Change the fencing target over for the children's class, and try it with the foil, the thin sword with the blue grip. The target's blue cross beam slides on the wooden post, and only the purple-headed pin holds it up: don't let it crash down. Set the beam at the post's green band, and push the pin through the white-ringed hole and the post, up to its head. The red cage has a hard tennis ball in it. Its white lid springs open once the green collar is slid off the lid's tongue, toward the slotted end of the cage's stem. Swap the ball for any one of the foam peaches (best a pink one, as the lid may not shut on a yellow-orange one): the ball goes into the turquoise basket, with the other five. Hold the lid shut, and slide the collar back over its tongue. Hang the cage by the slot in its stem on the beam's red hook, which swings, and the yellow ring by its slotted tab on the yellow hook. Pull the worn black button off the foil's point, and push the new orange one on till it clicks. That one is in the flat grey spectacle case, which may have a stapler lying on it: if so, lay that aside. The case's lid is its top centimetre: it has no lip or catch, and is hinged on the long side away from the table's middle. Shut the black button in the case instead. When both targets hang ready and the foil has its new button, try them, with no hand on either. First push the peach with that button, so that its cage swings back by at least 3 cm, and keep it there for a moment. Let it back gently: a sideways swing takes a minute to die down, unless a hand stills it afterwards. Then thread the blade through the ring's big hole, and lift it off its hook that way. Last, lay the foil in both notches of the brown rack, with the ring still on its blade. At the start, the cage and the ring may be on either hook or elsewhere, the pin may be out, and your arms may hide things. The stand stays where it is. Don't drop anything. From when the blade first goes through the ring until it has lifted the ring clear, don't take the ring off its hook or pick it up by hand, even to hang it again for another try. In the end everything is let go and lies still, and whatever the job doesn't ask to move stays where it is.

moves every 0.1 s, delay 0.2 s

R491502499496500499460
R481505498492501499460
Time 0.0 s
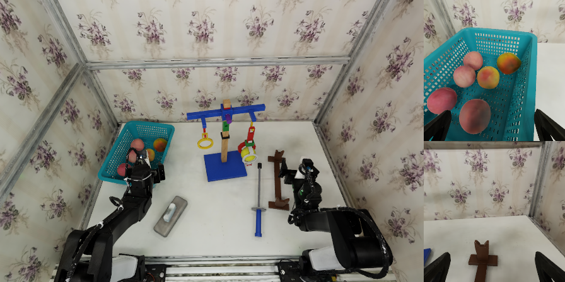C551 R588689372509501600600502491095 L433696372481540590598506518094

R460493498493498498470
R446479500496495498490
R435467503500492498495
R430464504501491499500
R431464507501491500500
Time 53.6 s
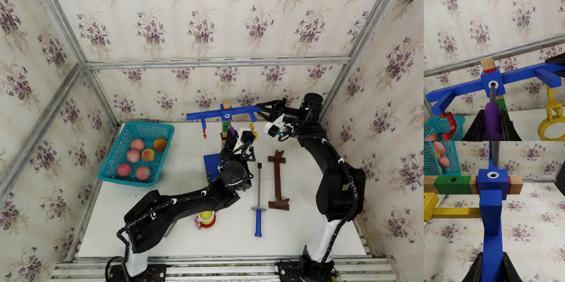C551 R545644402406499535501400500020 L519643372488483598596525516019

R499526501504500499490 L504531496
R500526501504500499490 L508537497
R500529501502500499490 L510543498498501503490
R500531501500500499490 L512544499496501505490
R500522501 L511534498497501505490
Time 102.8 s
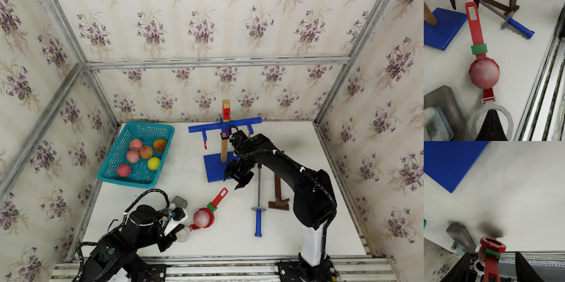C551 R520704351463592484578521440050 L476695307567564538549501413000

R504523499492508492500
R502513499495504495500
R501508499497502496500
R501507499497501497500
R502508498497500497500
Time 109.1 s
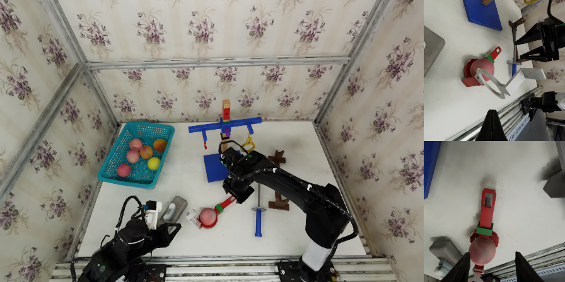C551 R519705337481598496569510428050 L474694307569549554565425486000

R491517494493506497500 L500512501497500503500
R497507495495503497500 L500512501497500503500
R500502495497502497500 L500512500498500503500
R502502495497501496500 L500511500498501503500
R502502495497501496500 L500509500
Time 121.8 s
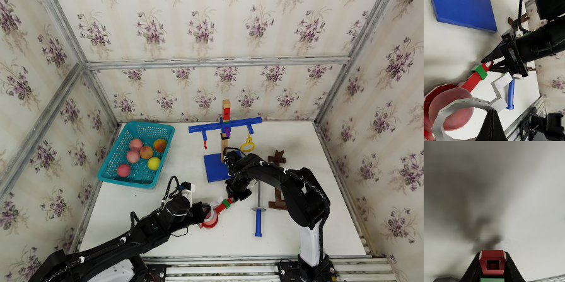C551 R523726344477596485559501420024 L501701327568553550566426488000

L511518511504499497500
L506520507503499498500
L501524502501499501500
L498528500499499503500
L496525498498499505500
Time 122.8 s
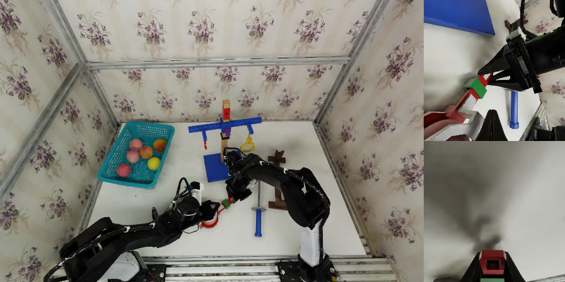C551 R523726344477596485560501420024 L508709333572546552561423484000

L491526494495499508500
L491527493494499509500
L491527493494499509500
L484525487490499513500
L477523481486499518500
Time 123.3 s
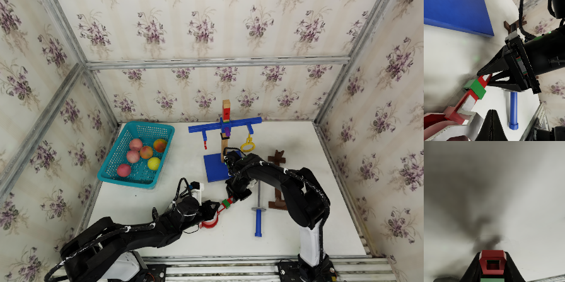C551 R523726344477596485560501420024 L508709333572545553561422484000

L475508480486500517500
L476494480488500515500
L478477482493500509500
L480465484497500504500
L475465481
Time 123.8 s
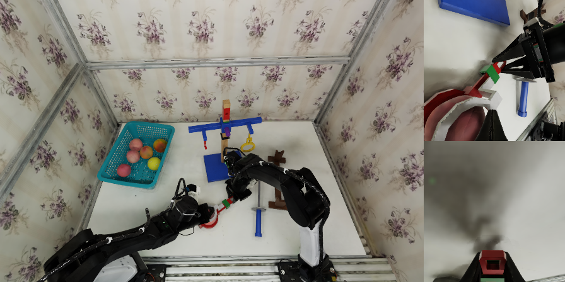C551 R523726344477596484560501420024 L502710327565559548570429492000

L472469479499501502500
L469476476
L467480475500501501500
L466488473
L466495471500502501500
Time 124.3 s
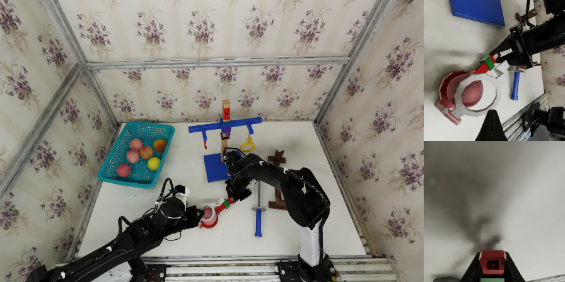C551 R523726344477596484560501420024 L492698320565560548571430492000

L465509470498503502500
L465521470497503503500
L470518477500502501500
L477513483503501498500
L487506490504501498500
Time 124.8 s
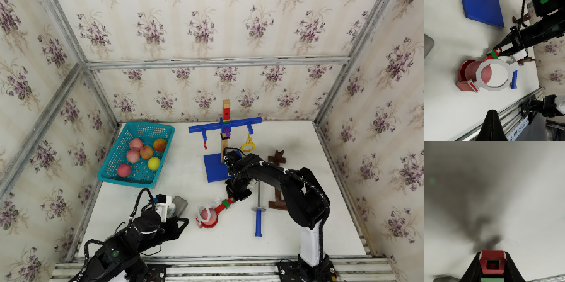C551 R523726344477596484560501420024 L479695310567555550568427490000

L495502494503502499500
L500500497
L501497498
L501496499
L501496499
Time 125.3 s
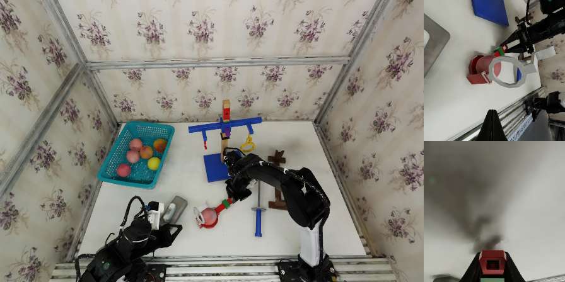C551 R523726344477596484560501420024 L474698307567553552567426490000

L501496500
L501496500
L501496501
L500496501
L500496501
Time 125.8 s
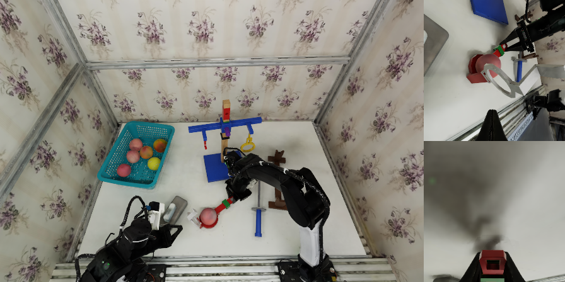C551 R523726344477596484560501420024 L474698307567554551567427488000

L500496501
L501496500
L501497500
L501497500
L500497501
L501497501
L501497500
L501497500
L501497501
L500497501
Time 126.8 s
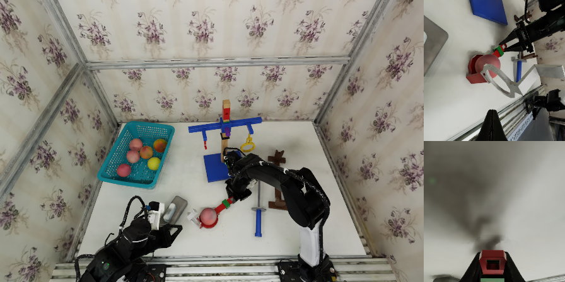C551 R523726344477596484560501420024 L474698307568553551567427488000

L500498501
hold
hold
hold
hold
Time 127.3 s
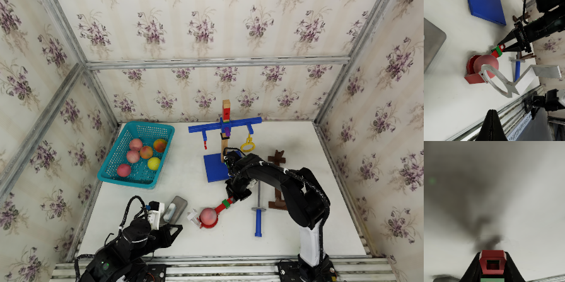C551 R523726344477596484560501420024 L475697307568552551566426487000

R502500497499500499525
R505500494497500498525
R509486494496499497517
R514473493495499497500
R510463501498499499500
R506457510502499502500
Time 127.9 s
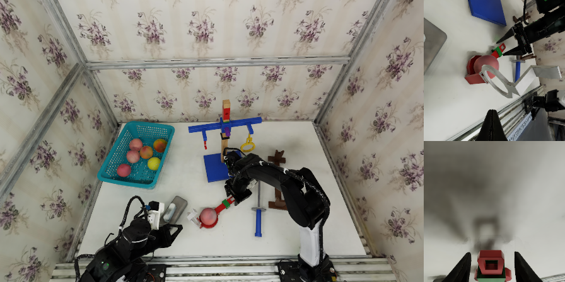C551 R523725343478596483559499419047 L474697307568552551566426488000

R504465508503499502500
R503474502503498502500
R504482496501497501500
R503485496501497501500
R503485496501497501500
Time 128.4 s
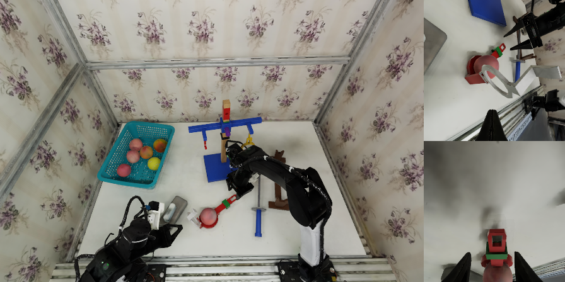C551 R525718347478596484558500418047 L474697307568552551566426488000

R502485497501498501500
R501486498
R500490500
R500495501
hold
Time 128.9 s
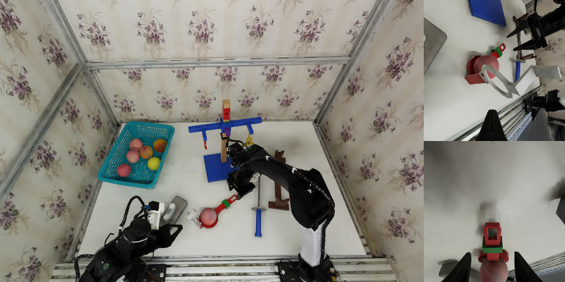C551 R525715346478596484559500419047 L474697307568552551566426488000

hold
hold
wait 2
R496501499501501500500 L497503501491493500500
R494501498502501499500 L494506501483486500500
R494501497 L494507500474481500500
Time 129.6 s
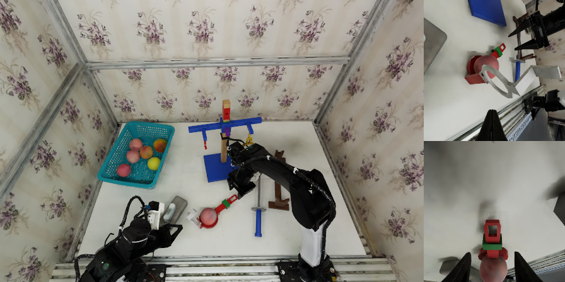C551 R526714346478596484560500420047 L474697307568552551566426488000

R495501498501501500500 L494508498468478500500
R496501498 L495507498467478500500
R497501499 L497506497467479500500
R497501499 L499504499475483500500
R497501499 L500502501481487501500
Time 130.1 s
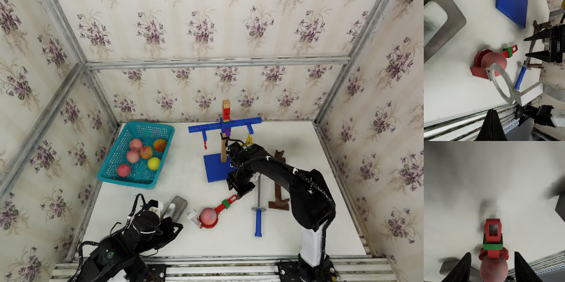C551 R525714346478596485559500420047 L475697307559567546565427523000

R498501498 L499503499488492501500
R499501498 L497503498492495501500
R500501498 L495505496495497501500
R501502498 L495505496496498501500
R501502498 L496505495496499501500
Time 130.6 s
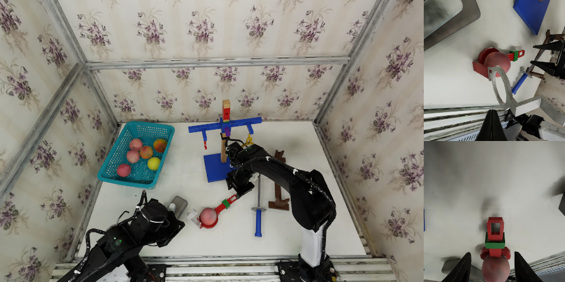C551 R524714346477596486559502419047 L476696309554574541560433543000

R501502498 L496505495496499502500
L496504496497499501500
L497503497
L499501498
hold
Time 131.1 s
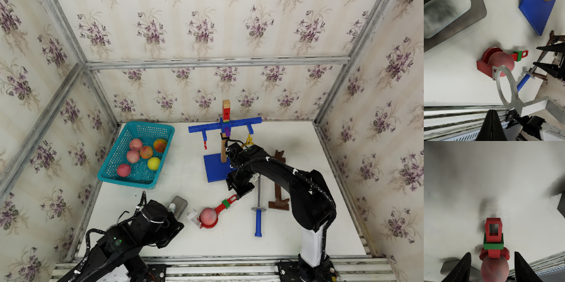C551 R524714345478596485559501419047 L475697308552576539561435545000

hold
hold
R495508502502500501500
R490516505503500502500
R488524503503500502500
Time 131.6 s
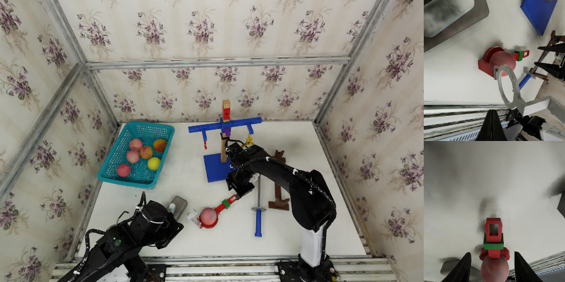C551 R524714345478596485559501419047 L475697308552576539560435546000

R488527502
R493530497499500500500
R497530493497500498500
R499524496496500498500
R500519497496500498500
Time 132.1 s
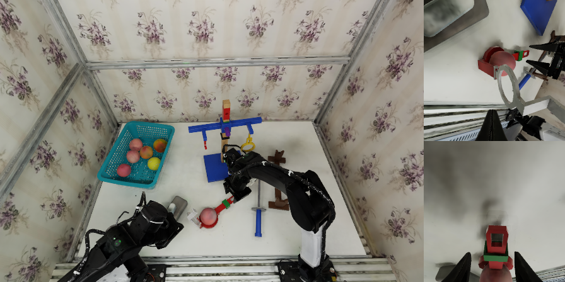C551 R521721344476596488560505420047 L475697308552576539560435546000

R500514500497501498500
R500512500498501498500
R501512500498501498500
R501512499497500498500
R501510499497500498500
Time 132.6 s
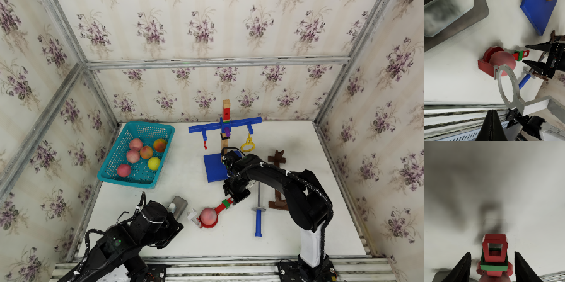C551 R521723343476596487560504420047 L475697308552576539560435546000

R501507499
hold
R500498501
R500498501
R500498501
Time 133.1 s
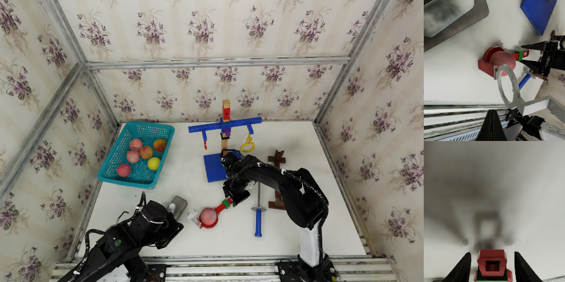C551 R521727343478596484560500420047 L475697308552576539560435546000

R500498501
R500498501
R500498501
R499498501
R500498501
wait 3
R500499500500500500466
R500499500500500500466
R500499500501500500481
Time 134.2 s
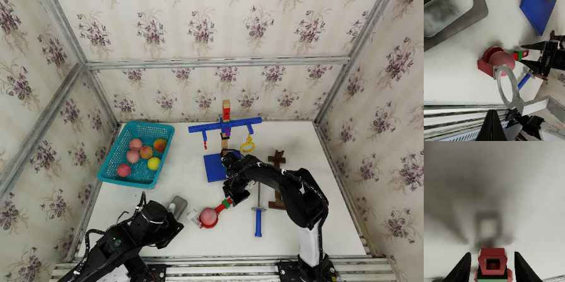C551 R521726343478596484560500420040 L475697308553576539560435546000

R500499500500500500491
R500499500500500500491
R499499500500500501491
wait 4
L512492511502499499500
L524483522503498498500
L537477532504498497500
L545470539505498496500
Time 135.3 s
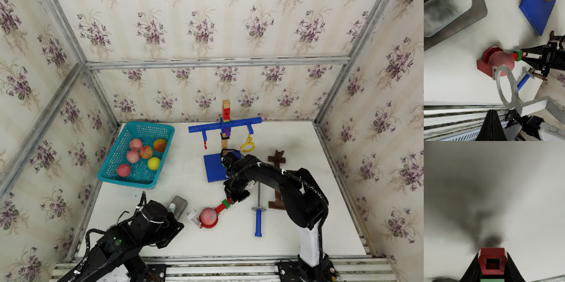C551 R521726343478596484560500420024 L476697308552576539560435546000

L549473542507499494500
L551478543508499493500
L550490542508498493500
L548497541508498492500
L543508537507498493500
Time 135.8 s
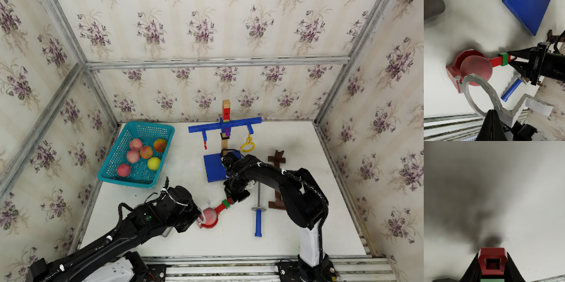C551 R521726343478596484560500420024 L492696320551578537562437547000

L539516533506499494500
L529519525505499496500
L520523517504499498500
L510524510503499499500
L505526506
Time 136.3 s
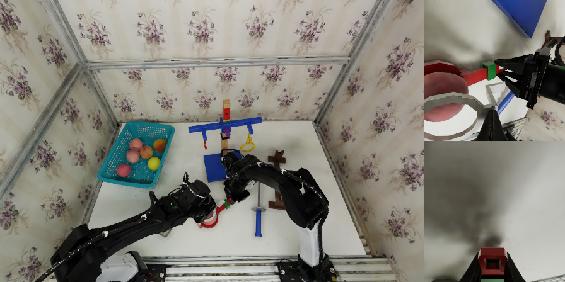C551 R521726343478596484560500420024 L504704330553575538560434546000

L500527502500499502500
L497527499498499504500
L497520499498499504500
L496516498498499504500
L494516497497499505500
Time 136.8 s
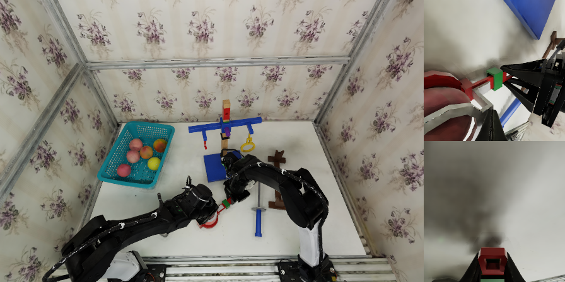C551 R521726343478596484560500420024 L507712332555574539559433545000

L494516496497499505500
L494516496497499506500
L494516496497499506500
L493516496497499506500
L492515495496499506500
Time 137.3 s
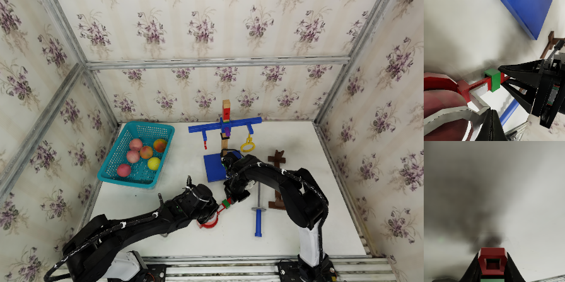C551 R521726343478596484560500420024 L507712332555573540558432544000

L492514494496499505500
L491513494496499505500
L491512494496499505500
R500500501501501500525 L491512494496500505500
R499500501501501500525 L491512494496500505500
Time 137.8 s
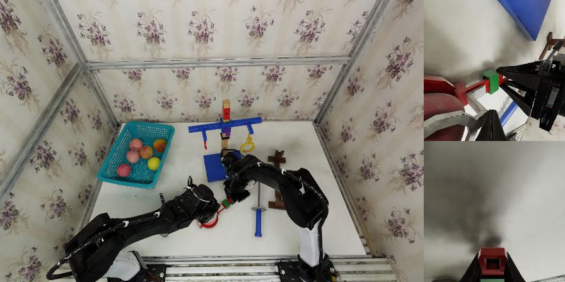C551 R521726343478596484560500420024 L508713333555572541558431543000

R494501497501501500517 L491512494496500505500
R490503491 L491512494496500505500
R487504486 L492512494496500505500
R486504483498500498500 L492512494496500505500
R492504488 L491512494496500505500
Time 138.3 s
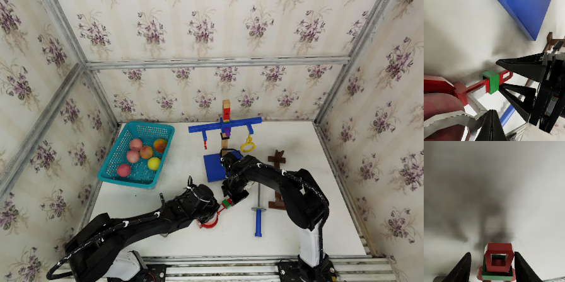C551 R519726343477596487560503420047 L508713333555572541558431543000

R497503493498502498500 L491512494496500505500
R501503496498502498500 L491512494496500505500
R502503497498502498500 L492512494496500505500
R502503497 L491512494496500505500
R502503497 L491512494496500505500
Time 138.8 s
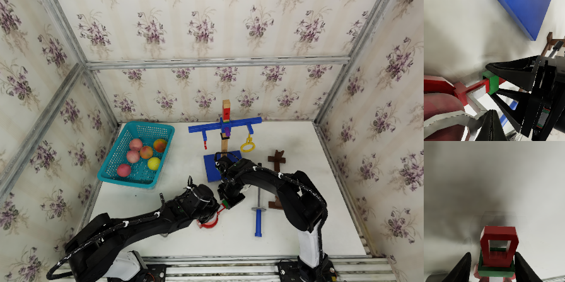C551 R516726340477596486560503420047 L508713333555572541558431543000

R502503497 L491512494496500505500
R502503497 L491512494496500505500
R502503497 L492512494496500505500
R502503497 L491512494496500505500
R501503497 L491512494496500505500
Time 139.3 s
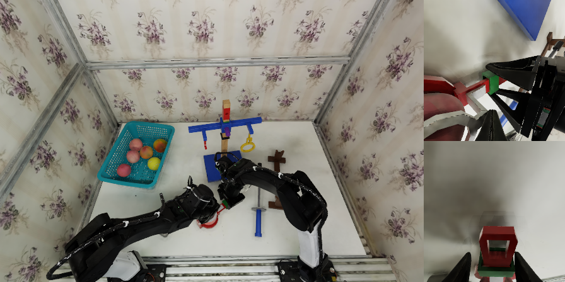C551 R516726340477596486559503419047 L508713333555572541558431543000

R501503498 L491512494496500505500
R501503499 L491512494496500505500
R501503500 L491512494496500505500
R501502500 L492512494496500505500
R501502500 L491512494496500505500
